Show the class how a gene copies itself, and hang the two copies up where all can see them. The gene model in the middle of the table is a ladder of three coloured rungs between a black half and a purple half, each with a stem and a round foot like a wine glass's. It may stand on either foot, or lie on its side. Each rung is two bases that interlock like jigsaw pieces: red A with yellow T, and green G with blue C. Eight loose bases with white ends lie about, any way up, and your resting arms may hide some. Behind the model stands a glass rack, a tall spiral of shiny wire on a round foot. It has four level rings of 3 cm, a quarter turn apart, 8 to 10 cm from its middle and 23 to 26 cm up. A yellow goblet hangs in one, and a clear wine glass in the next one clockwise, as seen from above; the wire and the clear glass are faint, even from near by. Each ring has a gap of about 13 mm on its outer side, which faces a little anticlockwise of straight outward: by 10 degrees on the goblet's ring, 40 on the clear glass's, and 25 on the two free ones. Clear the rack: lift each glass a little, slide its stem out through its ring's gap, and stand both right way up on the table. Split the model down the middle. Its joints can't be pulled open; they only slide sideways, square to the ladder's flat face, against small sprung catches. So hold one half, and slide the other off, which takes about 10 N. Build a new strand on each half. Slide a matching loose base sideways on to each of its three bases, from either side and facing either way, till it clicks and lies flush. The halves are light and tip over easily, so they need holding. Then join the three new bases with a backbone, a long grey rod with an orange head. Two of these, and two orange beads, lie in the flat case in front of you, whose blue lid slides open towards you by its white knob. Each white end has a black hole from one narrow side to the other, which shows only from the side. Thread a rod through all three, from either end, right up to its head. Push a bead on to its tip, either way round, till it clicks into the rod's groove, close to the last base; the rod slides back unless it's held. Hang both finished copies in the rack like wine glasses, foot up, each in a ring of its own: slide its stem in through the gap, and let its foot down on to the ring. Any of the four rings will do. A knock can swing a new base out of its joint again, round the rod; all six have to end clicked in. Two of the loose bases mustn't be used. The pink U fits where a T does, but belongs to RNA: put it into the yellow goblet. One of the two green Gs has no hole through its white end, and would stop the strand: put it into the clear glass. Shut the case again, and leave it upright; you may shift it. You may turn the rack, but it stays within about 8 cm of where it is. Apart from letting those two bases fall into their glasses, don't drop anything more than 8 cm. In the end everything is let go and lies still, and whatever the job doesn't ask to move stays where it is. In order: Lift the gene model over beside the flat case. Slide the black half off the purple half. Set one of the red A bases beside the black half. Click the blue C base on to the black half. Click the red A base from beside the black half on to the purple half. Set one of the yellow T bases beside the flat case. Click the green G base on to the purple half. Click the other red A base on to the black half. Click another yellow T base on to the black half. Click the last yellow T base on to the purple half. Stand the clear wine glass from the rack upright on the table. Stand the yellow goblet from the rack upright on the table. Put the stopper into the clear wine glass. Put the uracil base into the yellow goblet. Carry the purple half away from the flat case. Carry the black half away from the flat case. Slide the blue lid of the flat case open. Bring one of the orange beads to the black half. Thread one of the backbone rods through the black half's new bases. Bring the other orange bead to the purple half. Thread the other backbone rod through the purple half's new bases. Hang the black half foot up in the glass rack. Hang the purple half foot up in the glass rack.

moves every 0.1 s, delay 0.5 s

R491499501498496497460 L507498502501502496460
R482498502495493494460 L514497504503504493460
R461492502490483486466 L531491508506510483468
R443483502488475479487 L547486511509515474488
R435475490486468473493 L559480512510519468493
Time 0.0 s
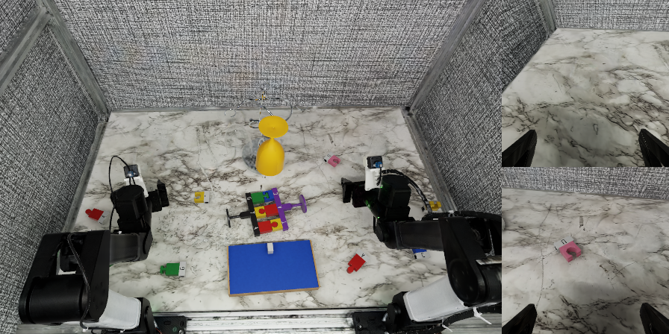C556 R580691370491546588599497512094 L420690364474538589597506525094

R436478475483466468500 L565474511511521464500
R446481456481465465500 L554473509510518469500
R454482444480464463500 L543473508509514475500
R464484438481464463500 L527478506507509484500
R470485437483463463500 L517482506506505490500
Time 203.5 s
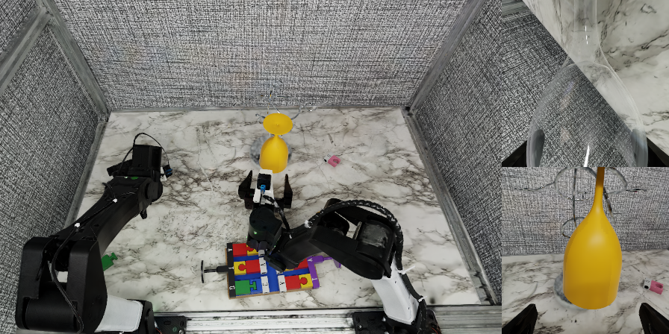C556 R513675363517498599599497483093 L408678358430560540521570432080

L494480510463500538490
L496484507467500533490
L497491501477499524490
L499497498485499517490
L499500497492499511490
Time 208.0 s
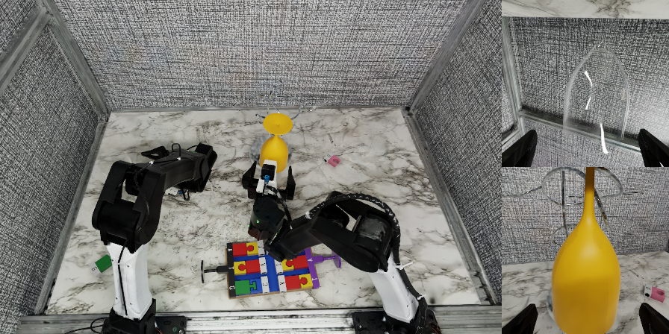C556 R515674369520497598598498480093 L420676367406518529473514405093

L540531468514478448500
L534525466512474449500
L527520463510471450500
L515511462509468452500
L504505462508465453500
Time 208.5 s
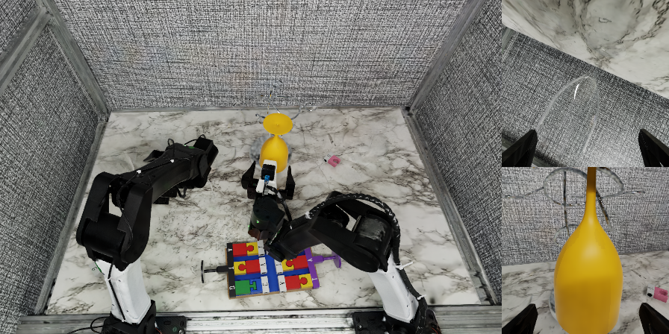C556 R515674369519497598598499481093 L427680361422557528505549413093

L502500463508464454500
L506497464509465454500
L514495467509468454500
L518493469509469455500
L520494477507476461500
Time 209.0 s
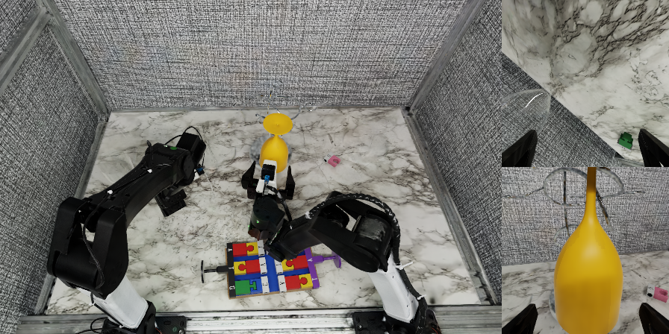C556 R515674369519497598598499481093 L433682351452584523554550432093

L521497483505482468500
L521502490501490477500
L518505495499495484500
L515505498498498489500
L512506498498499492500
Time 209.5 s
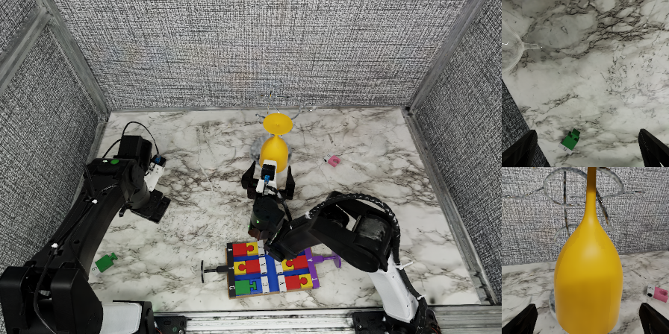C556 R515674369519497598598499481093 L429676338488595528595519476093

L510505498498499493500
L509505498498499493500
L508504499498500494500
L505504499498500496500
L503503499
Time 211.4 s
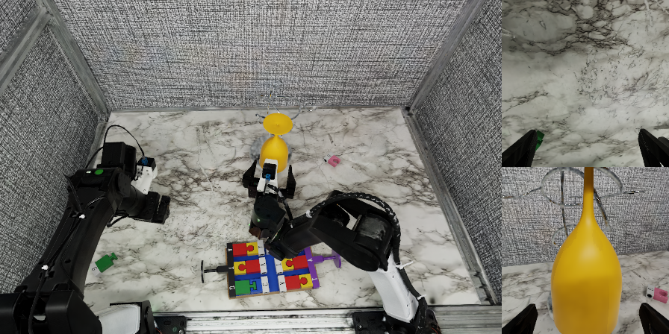C556 R516674372521497598598500479093 L435676336505596528599499485093

R497501510
R498500511
R499500512
R499500511
R498500510
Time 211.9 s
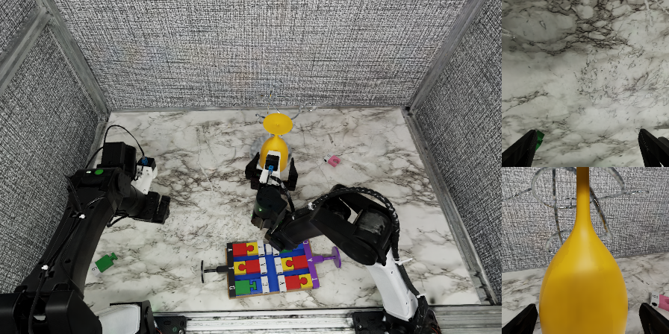C556 R517673376521496598598501479093 L435676336505596528599499485093

R497500507
R497501504
R497501503
R497501503
R498500503
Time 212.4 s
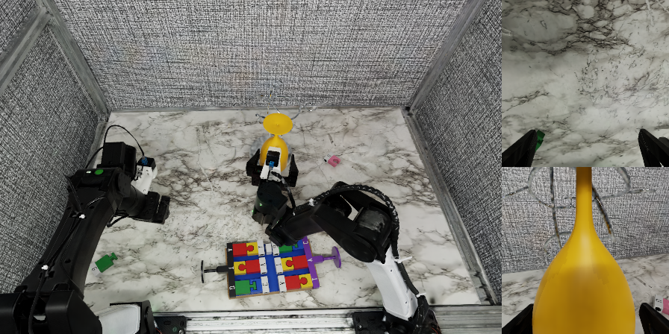C556 R518673380520496598598501480093 L434676336505596528599500485093

R499500502
hold
hold
hold
R500499500500500500478
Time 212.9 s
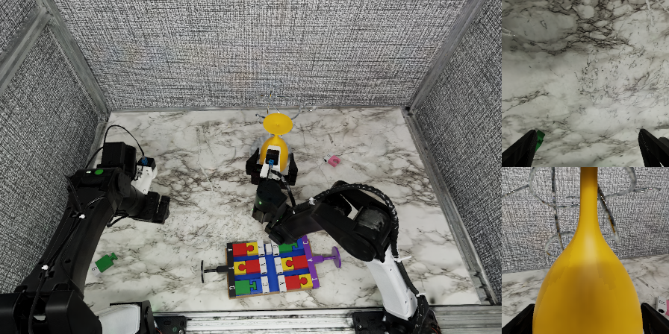C556 R517673381519497598598501481093 L434676336505596528599500485093

R500500500500500500478
R500500500500500500487
R500500500500500500492
R500499500500500500492
R500499500500500500492
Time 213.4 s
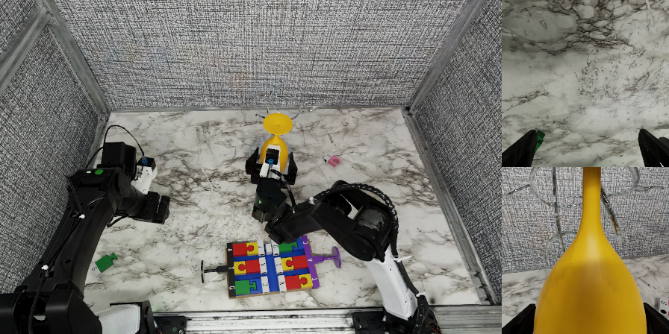C556 R517673381519497598598501481088 L434676336505596528599500485093

R500496500
R499493500
R499491498
R499488496
R500488491
R502488487
R504489484
R503489481
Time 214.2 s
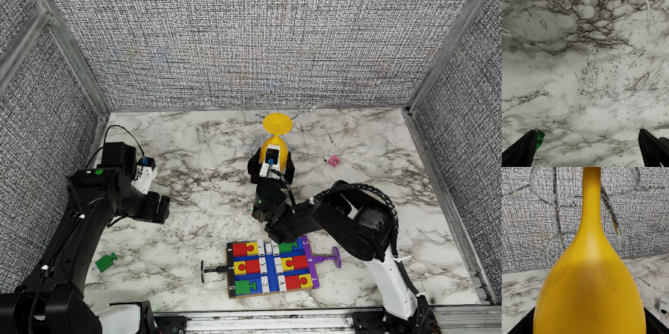C556 R517673381519497598598501481079 L434676336505596528599500485093

R503489478
R504488478
R505488479
R505488483502502502490
R505488484502502502490
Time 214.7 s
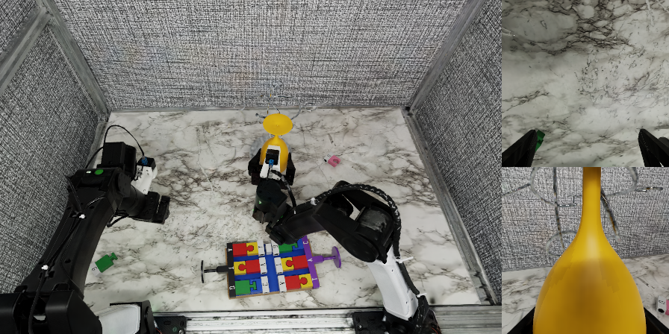C556 R517673380519498598598500481079 L434676336505596528599500485093

R506488484502502502490
R506488484
R506488484
R504487485
R503487487
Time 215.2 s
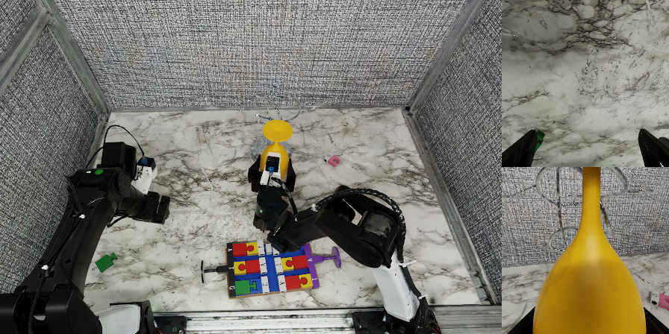C556 R517673375518498598598499482079 L434676336505596528599500485093

R504486490
R505486492
R505486493
R504486493
R504486493
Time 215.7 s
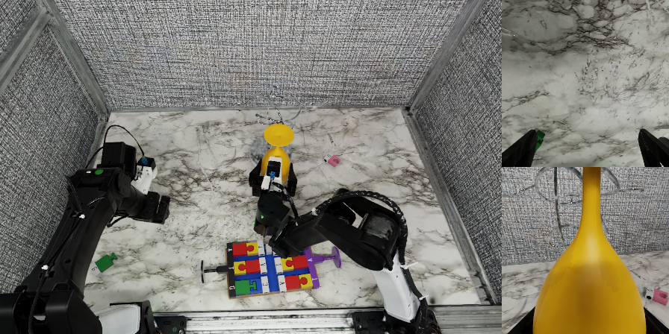C556 R518674371518498598598500482079 L434676336505596528599500485093

R503487494
R502490497
R502495499
hold
hold
hold
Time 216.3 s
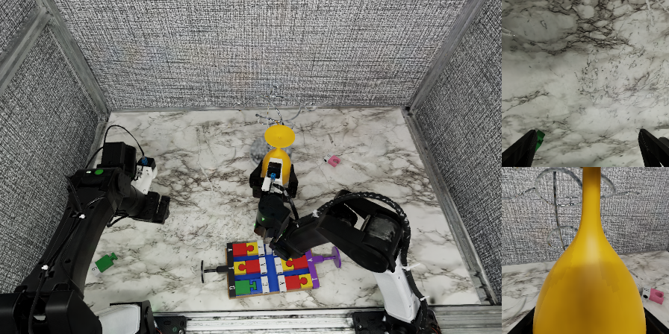C556 R518672369519497598598500481079 L434676336505596528599500485093

hold
R502494497498501497490 L493503499499503502460
R505488493496503494490 L487507498498505503460
R515472483491507486490 L471516492496512506479
R523463475487510479490 L458523487493519509500
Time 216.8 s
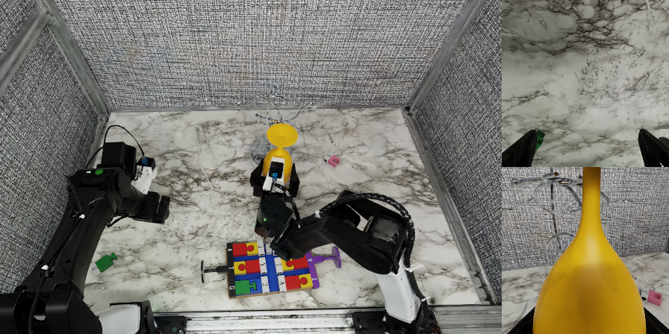C556 R519670369520497598598501480079 L434676336505596528599500485093

R535459467483512472490 L450528481491526510500
R544463463481514467490 L449529479491531511500
R551481472478516460490 L451529473491535509500
R554495482476517455490 L454528469490537507500
R557511500471518450490 L459526467491537504500
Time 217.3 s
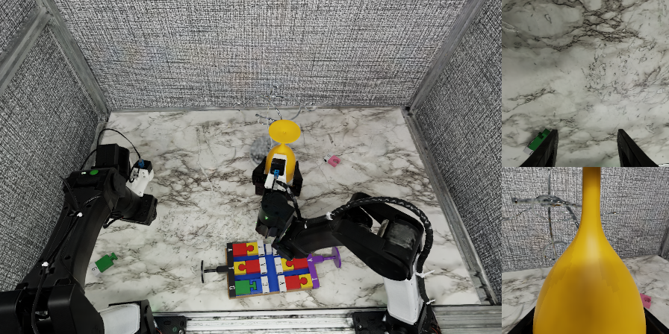C556 R521663366523498597597497477079 L429679334503597525598502481054

R560517512468519448490 L464525466491537502500
R564515517466519450490 L474519472493532501500
R562508516466518453490 L482513480495526500500
R562502512465517457490 L492507490497519500500
R562500508463517459490 L498504495498512500500
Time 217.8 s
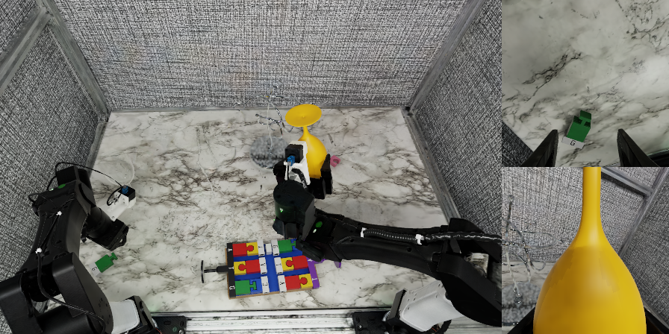C556 R537643355538504593587464466079 L409691322501599510588504453054

R563497504461516462490 L501502497499507500500
R563497500459516464490 L501502497499504499500
R564497494457515466490 L502501497
R563498491455515468490 L502501497
R562497486453515471490 L502501497
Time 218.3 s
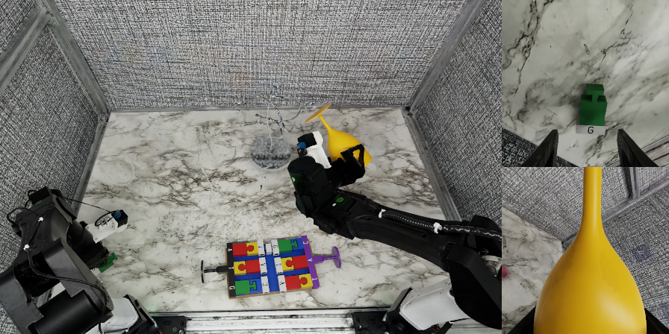C556 R565649363565509575538410478079 L400697314501600503570501428054

R561495484452515473490 L502501498
R560494479450514477490 L502500498
R560495474448514479490 L502500499
R556495473447514482490 L502500499
R553498474446514485490
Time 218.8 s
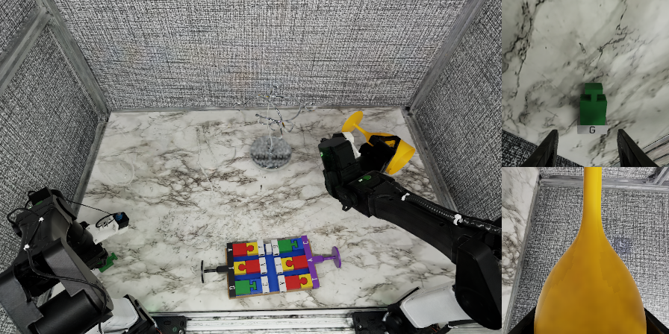C556 R591649363584511554499402521079 L400698313501600503567501426054

R545511492446513487490
R540524509446512489490
R534545527447510491490
R532555533450509492490
R527552528460508493490
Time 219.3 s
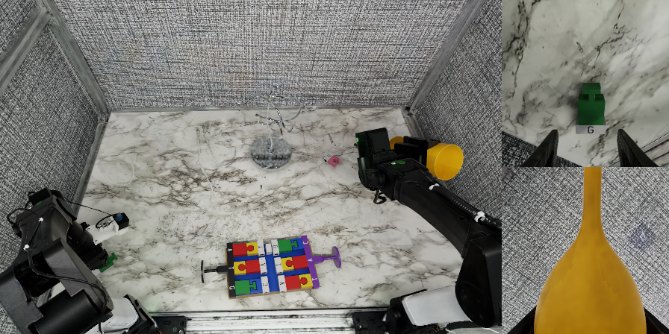C556 R615648355595513527489431572079 L400698313502600502567500426054

R522546522469507494490
R514532512480505494490
R508522505487503494490
R505515498491502495490
R504512497492502495490
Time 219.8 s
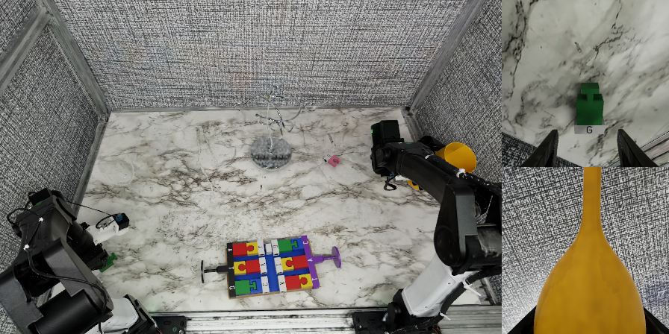C556 R630666363599515506496483598079 L400698313502600502567500426054

R504514495491502495490
R504516494491502495490
R504515493491502495490
R504513494491502495490
R503510495491503495490
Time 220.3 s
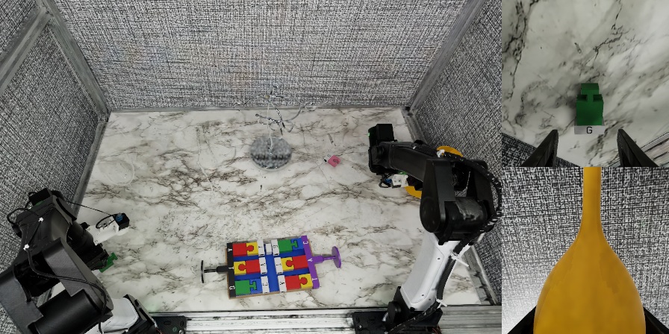C556 R632674368599514503498492600079 L400698313502600502567500426054

R503508494491503495490
R503507494491503496490
R503504494492502496490
R503504495492502496490
R503504496493502497490
